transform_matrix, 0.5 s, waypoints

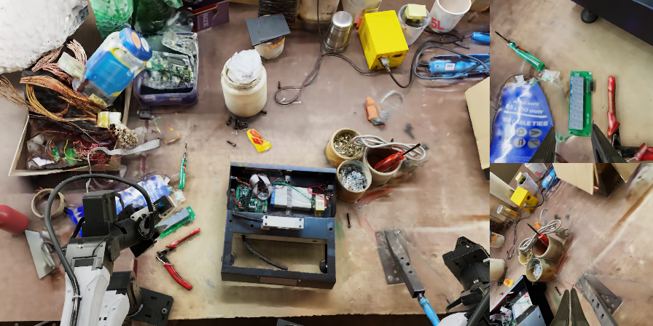R 270 -402 234, 77 1 -64, -39 -79 -48, 0. L 182 213 74, 53 -30 -79, -62 -78 -12, 33. Camera 19 -42 1019, 35 10 -93, 27 -96 0
right matrix: 0.506 -0.388 0.770 0.270 -0.615 -0.789 0.006 -0.402 0.605 -0.476 -0.638 0.234; gripper: 0.000
left matrix: 0.579 -0.620 0.530 0.182 -0.552 -0.776 -0.304 0.213 0.600 -0.117 -0.792 0.074; gripper: 0.033

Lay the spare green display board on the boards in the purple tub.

right matrix: 0.507 -0.389 0.769 0.270 -0.615 -0.788 0.007 -0.402 0.604 -0.477 -0.639 0.234
left matrix: 0.539 -0.660 0.522 0.181 -0.555 -0.745 -0.370 0.213 0.634 -0.090 -0.768 0.042
